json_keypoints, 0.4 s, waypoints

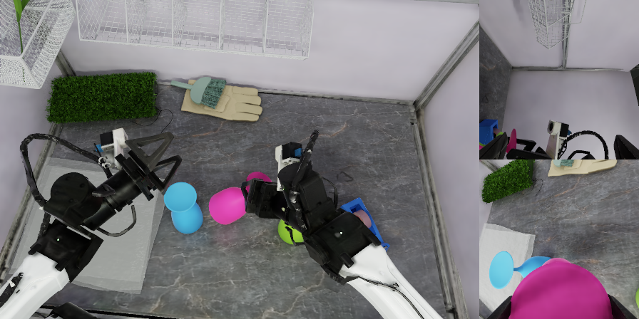R 303 -65 240, 57 49 -66, 19 -86 -47, 75. L 323 116 336, 74 -68 3, -3 2 100, 91. Camera 14 -29 913, 47 2 -88, 8 -100 2
{"right": {"points": [234.2, -123.7, 319.1, 293.7, -24.3, 262.2, 311.6, -105.8, 217.4]}, "left": {"points": [234.3, 197.0, 332.3, 320.9, 116.8, 391.8, 324.4, 115.1, 280.9]}}

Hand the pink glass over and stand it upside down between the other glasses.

{"right": {"points": [228.1, -60.4, 300.6, 291.2, 5.8, 212.2, 308.9, -76.2, 203.7]}, "left": {"points": [234.3, 196.8, 332.5, 320.9, 116.5, 392.0, 324.4, 114.9, 281.1]}}
